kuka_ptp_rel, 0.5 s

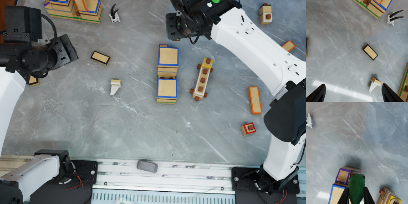R joints 38 116 108 -55 11 24, 414 -21 171, 48 13 -87, 20 -98 -3, 19. L joints 0 69 62 -53 0 -25, 298 307 181, 50 0 -86, 37 -90 22, 81. Camera -30 42 792, 32 0 -95, 4 -100 1

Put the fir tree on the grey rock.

R: PTP_REL {A1 0.01, A2 -0.24, A3 -4.02, A4 3.68, A5 0.28, A6 0.39}
R: GRIP(0.0)
L: GRIP(81.2)
